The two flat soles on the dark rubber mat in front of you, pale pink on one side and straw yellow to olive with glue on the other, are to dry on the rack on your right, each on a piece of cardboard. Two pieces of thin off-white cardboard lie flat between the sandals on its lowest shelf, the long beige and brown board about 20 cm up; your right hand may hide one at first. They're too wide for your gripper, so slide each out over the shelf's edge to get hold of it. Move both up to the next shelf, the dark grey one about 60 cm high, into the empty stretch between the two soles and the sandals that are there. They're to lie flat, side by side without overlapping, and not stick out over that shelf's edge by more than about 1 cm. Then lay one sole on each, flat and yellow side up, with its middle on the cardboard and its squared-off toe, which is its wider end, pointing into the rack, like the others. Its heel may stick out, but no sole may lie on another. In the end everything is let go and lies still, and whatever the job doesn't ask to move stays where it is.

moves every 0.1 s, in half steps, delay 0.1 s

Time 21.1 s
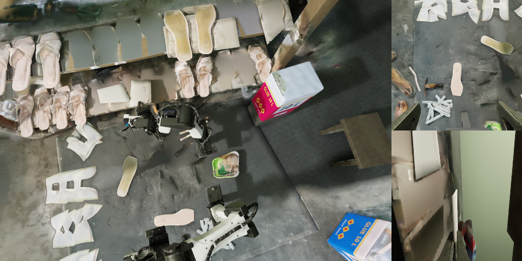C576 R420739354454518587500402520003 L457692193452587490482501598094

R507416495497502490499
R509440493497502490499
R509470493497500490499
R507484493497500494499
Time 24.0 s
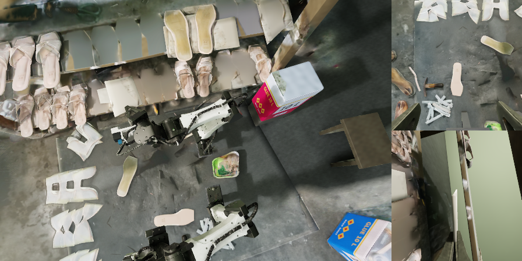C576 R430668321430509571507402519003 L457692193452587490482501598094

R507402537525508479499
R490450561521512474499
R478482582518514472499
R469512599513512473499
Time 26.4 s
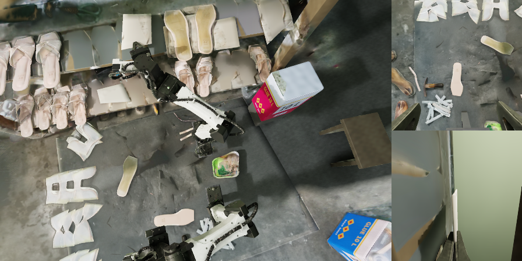C576 R439655378456509589499400509003 L457692193452587490482501598094

R502504500
R502506500
R502506500
R502506500
R502506500
R502506500
R502506500
R502506500
R499502506492500497499
R497498512486500496499
R495494520477500493499
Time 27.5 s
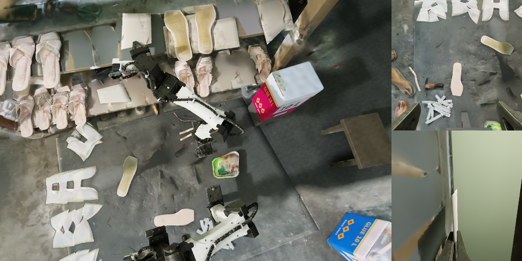C576 R439655379456510589498401510003 L457692193452587490482501598094

R494490519470498494499
R496498518465496493499
R498512514461496491499
R499530506463496491499
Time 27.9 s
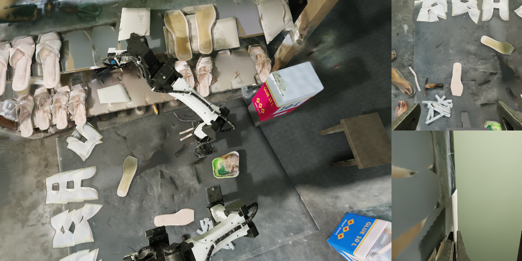C576 R438649384457519588498402521003 L457692193452587490482501598094

R498540500467496490499
R499546494475496491499
R501538492483496494499
R503528492488496498499
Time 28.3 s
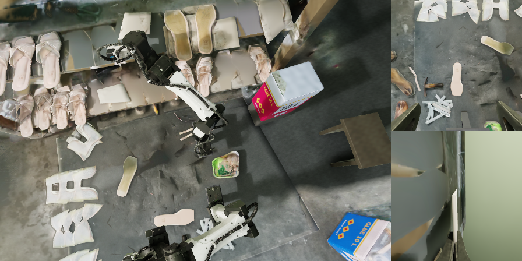C576 R437653385458530585494405531003 L457692193452587490482501598094

R503522494490498499499
R503520492490498499499
R503516492492498499499
R503516492492498499499
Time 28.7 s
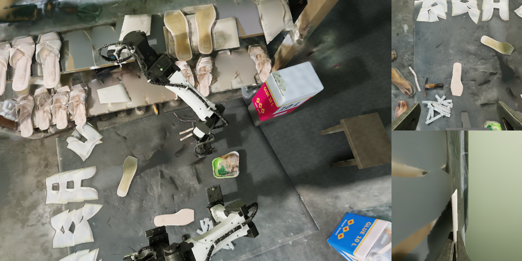C576 R437654385457531585494405532003 L457692193452587490482501598094

R503514492494500499499
R505512493
R505510495
R505502495
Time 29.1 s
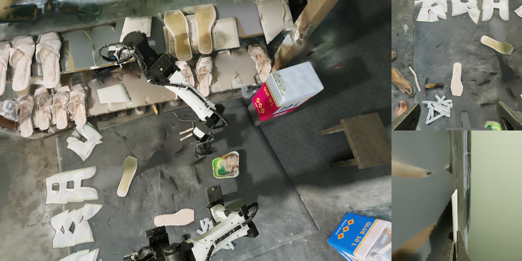C576 R437656385457534584494406534003 L457692193452587490482501598094

R503498494
R503498494
R502498496
R502498496
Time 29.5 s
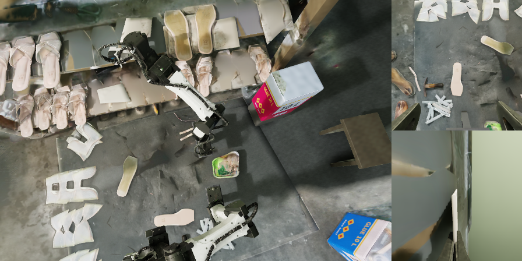C576 R438656385457534584494406535003 L457692193452587490482501598094

R502500498
hold
hold
hold
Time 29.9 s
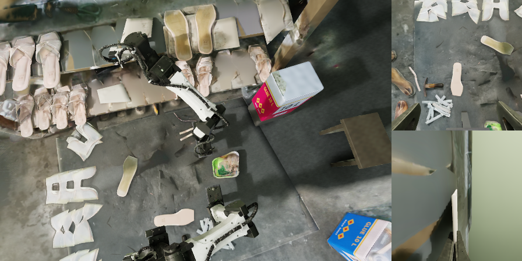C576 R438656384457534584494406535003 L457692193452587490482501598094

hold
R500498502500500500540
R500498500500500500540
R500498498500498500540
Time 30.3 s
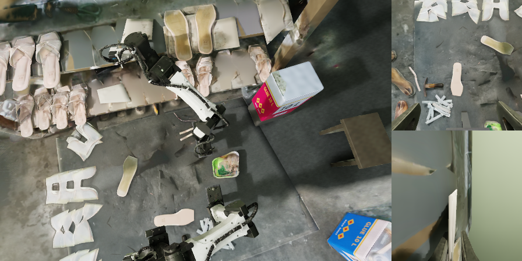C576 R438656384457534584494406535040 L457692193452587490482501598094

R500498498500498500540
R501498496500500500540
R501498494500500500528
R503498492500500500511
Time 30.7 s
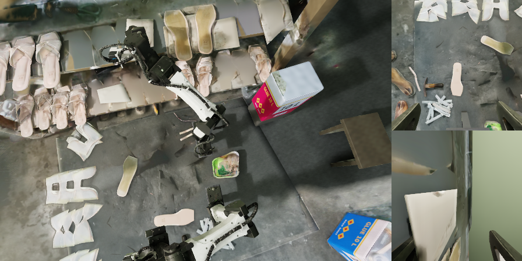C576 R438657384457534584494407535090 L457692193452587490482501598094

R505496491
R511496479
R516496468
R525496447
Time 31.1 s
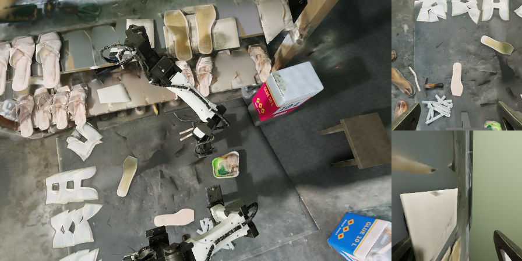C576 R439657382457535583493407535093 L457692193452587490482501598094

R533492432
R532498421500502502500
R531506417498504504500
R498534423491502509500
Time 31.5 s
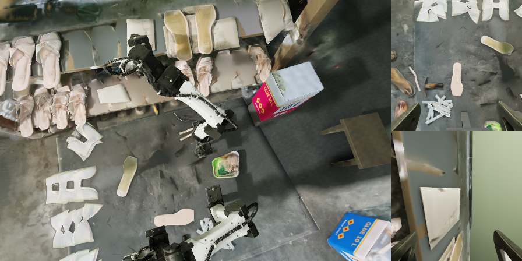C576 R442655369452533581494406535093 L457692193452587490482501598094

R469554428486500512500
R432582431479498520500
R410594430475496525500
R403592423473496535500
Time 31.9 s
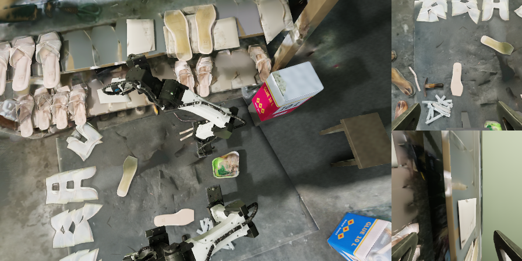C576 R434670354446541573492411544093 L457692193452587490482501598094

R402582417472496543500
R399580425466498546500
R397580437460500545500
R386590463449504540500
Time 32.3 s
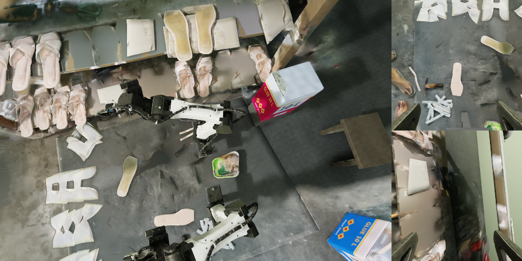C576 R421688341437545563500418558093 L457692193452587490482501598094

R372610476439500533500
R369628487430500529500
R375640496422502526500
R388644506416504526500
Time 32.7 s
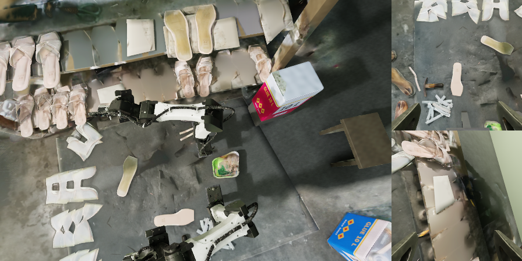C576 R405709338435558549507440580093 L457692193452587490482501598094

R395648505412506523500
R407640520415506519500
R415630534419504518500
R429604570432502514500
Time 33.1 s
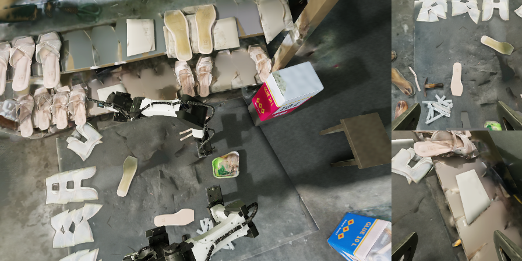C576 R395735344436572528516477596093 L457692193452587490482501598094

R433578598444498515500
R440544611458496517500
R448526610467492518500
R460516578478488515500
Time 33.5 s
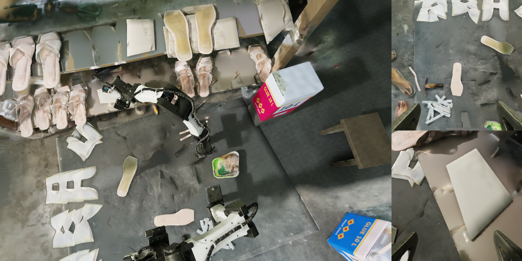C576 R390748363436576513523503597093 L457692193452587490482501598094

R471516551484486512500
R480516516491484507500
R484512502496486503500
R482510496498488504500
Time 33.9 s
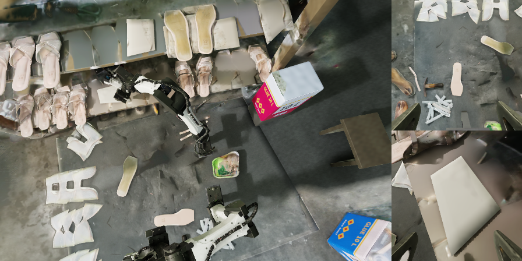C576 R389749369433574508521510597093 L457692193452587490482501598094

R482510498500490502500
R484510500500490502500
R484510500500490502500
R488510500500492500500
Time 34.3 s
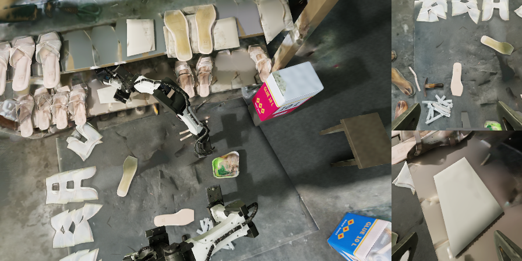C576 R387749369432573506519510598093 L457692193452587490482501598094

R494506499
hold
hold
hold
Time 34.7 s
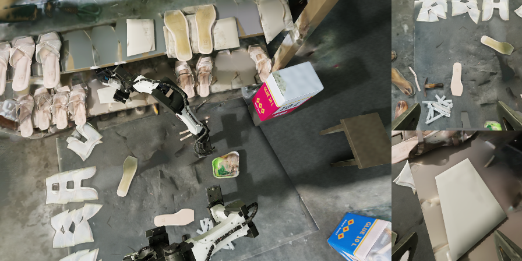C576 R386750369431573504516510598093 L457692193452587490482501598094

hold
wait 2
R483504510498500500500
R463502520496496501500
R440506531493492505500
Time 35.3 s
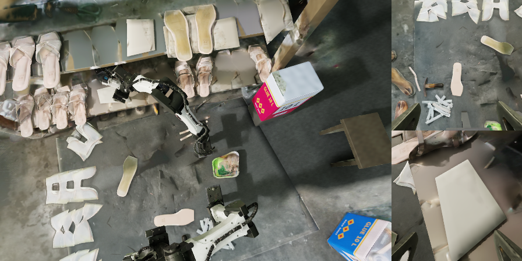C576 R383749370431572504516510598093 L457692193452587490482501598094

R431512532491490505500
R433522532489488505500
R436528530490488503500
R449536522490488503500
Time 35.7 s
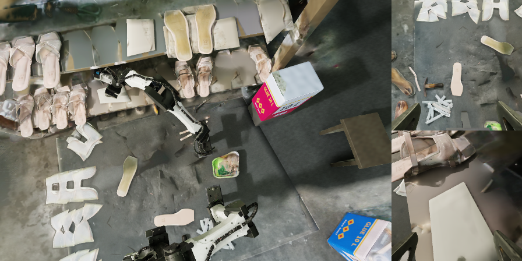C576 R370751377427569498510513599093 L457692193452587490482501598094

R462542515490490501500
R483546506490492499500
R492546503492494499500
R500540500494496497500
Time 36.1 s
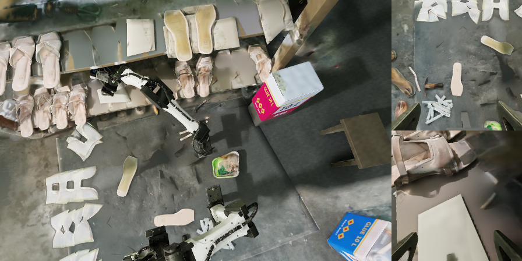C576 R365757379427568493506517598093 L457692193452587490482501598094

R502534500
R500526500
R500522502
R500524502
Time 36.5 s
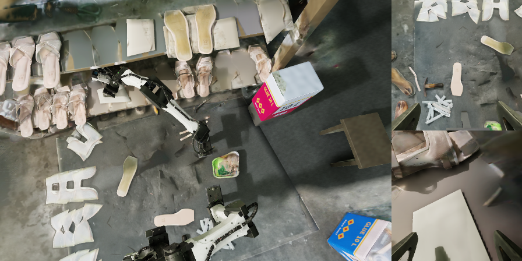C576 R365760379428569491505518598093 L457692193452587490482501598094

R500528502
R500528502
R499526504
R499524504
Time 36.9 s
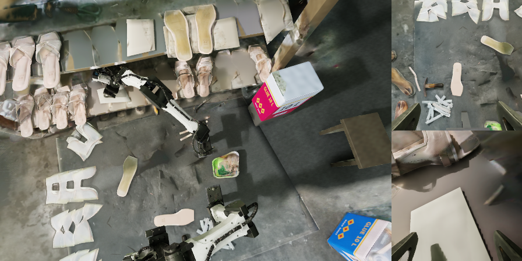C576 R365762379428569491505518598093 L457692193452587490482501598094

R500526502
R502524502
R502522502
R502522502
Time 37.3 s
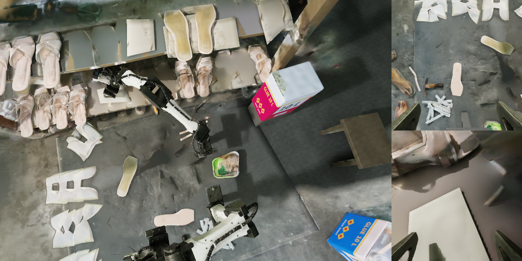C576 R365762379428569491505518598093 L457692193452587490482501598094

R502522500
R504522501
R506520499
R508520497
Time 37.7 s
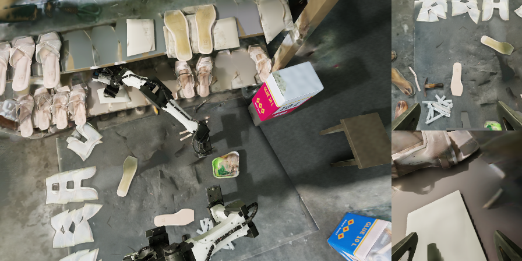C576 R364763380426566492504517599093 L457692193452587490482501598094

R508520497497502496500
R511520495497502494500
R511518495497502494500
R511518495495502491500
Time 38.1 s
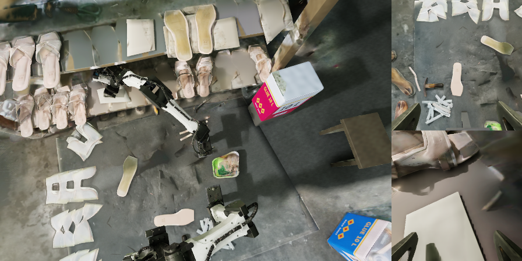C576 R363763380425565492503516599093 L457692193452587490482501598094

R511518493495502491500
R511518493495502491500
R511518495495502491500
R511516495495502493500
R511516495497502494500
R509514495497502494500
R509514495497502494500
R509514495497502494500
R509514495497502494500
R509514495497502494500
R509514495495502493500
R509514495495502493500
R509514495495502493500
R509512495495502493500
R509514489495502493500
R510514481495502493500
R514514471495502493500
R517514462495502493500
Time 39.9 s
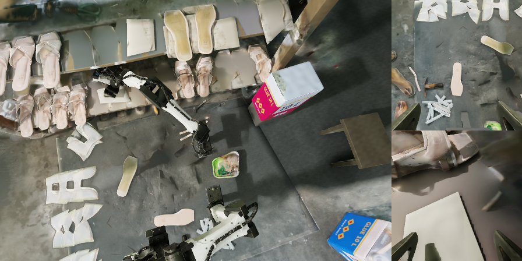C576 R364763380424565492503515599093 L457692193452587490482501598094

R520514456495504493500
R517514448495502493500
R512514441493502491500
R508512435493500493500
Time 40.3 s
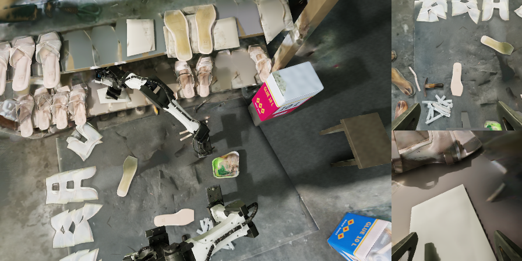C576 R367763377424565495505513599093 L457692193452587490482501598094

R509512431491500493500
R510512425489498493500
R511510415487498492500
R512510407485496492500
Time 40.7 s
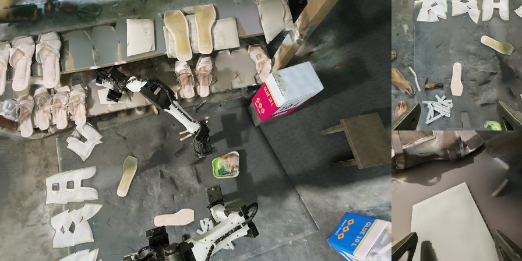C576 R368763374424564500508509599094 L457692193452587490482501598094

R510508403483494492500
R509506400481492492500
R506506404481490492500
R504504406479488491500
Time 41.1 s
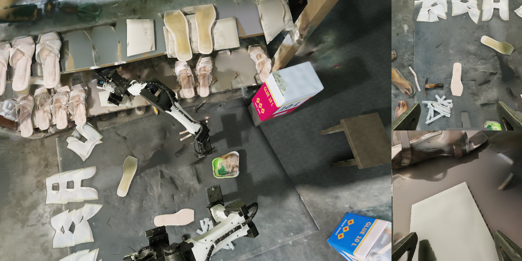C576 R370764370424565503511508599094 L457692193452587490482501598094

R501502411479488491500
R501500415479486493500
R498492421479486493500
R497486425479484493500
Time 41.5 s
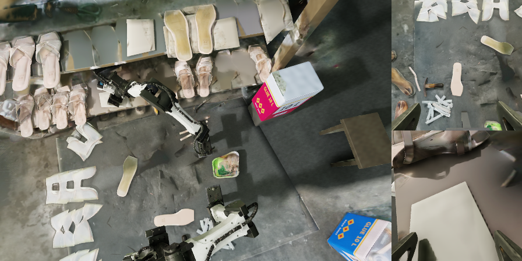C576 R370764369424565504512508599094 L457692193452587490482501598094

R495466431479484493500
R494446433479484493500
R494428435480484495500
R492408436482484500500
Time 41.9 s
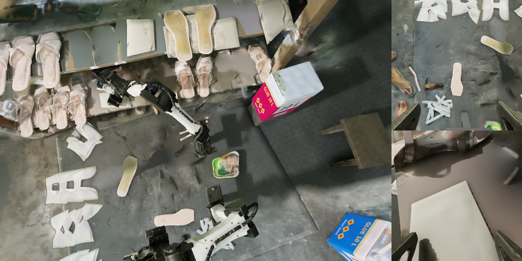C576 R371763368428569501512511599094 L457692193452587490482501598094

R487402442487486504500
R480398453493486511500
R472400466498488516500
R467400474499488520500
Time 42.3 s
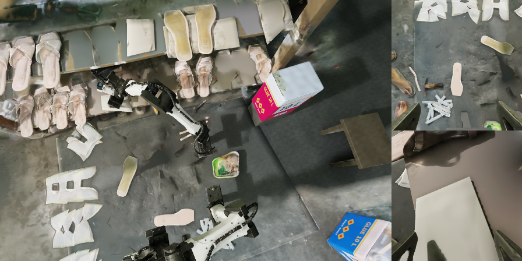C576 R375763364433574495512517598094 L457692193452587490482501598094

R463400477501488522500
R460400479503488525500
R460400479503488525500
R460400481505490527500
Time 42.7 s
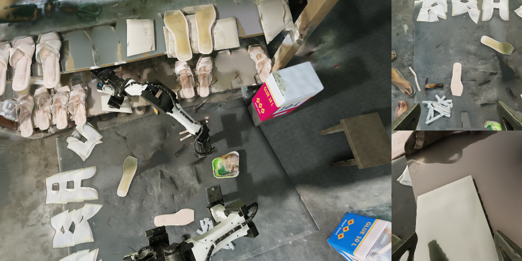C576 R375763363435575494512519598094 L457692193452587490482501598094

R458404485507490527500
R458408495509492527500
R463420509511496526500
R473440521512500520500
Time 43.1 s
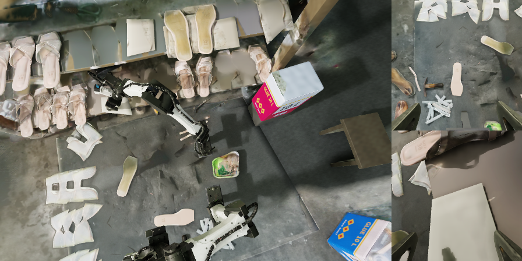C576 R372755358432572489506521598094 L457692193452587490482501598094

R483468522508502513500
R488488519507502509500
R492498517505502507500
R495502511503502504500
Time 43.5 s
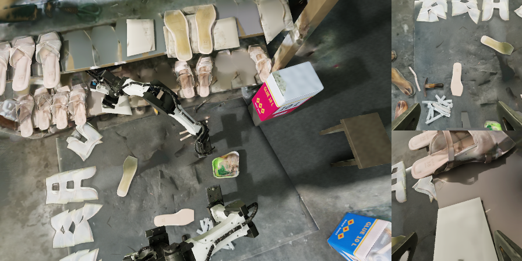C576 R370750359428569490505519598094 L457692193452587490482501598094

R497506508
R499508504
R504512502
R504514501
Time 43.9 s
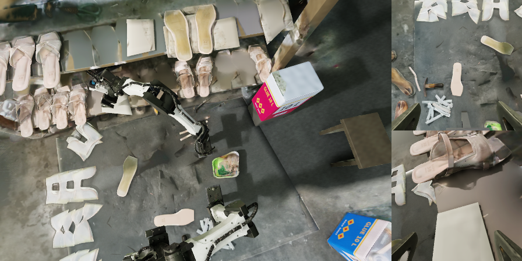C576 R369749359426567491504518598094 L457692193452587490482501598094

R504514501
R504514501
R504514501
R504512501
R504512501
R508508499521504495500
R514502498539506495500
R529486498569512493500
R531448492593514496500
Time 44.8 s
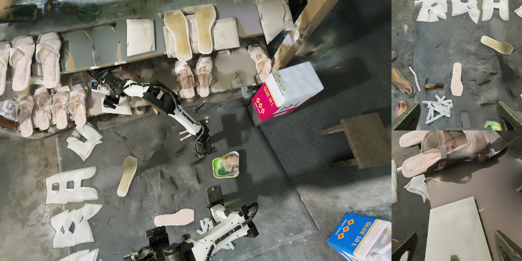C576 R373756360431572501509507599094 L457692193452587490482501598094

R530418486611514496500
R532408490618516495500
R540430485617520481500
R551456478615524468500
